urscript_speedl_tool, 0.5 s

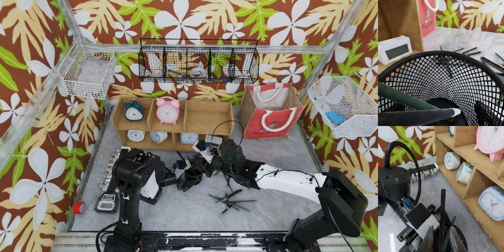R 28 700 405, -81 41 42, 46 0 89, 20. L 30 826 405, 92 19 34, 35 -1 -94, 83. Camera 872, 1 77 64, 100 -1 0

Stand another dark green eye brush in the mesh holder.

speedl(in_tool([-0.055, -0.007, -0.081, 0.22, -0.39, -0.32]), a=5) # right
rq_move(172) # right
speedl(in_tool([0.000, 0.000, 0.000, 0.00, 0.00, 0.00]), a=5) # left
rq_move(44) # left
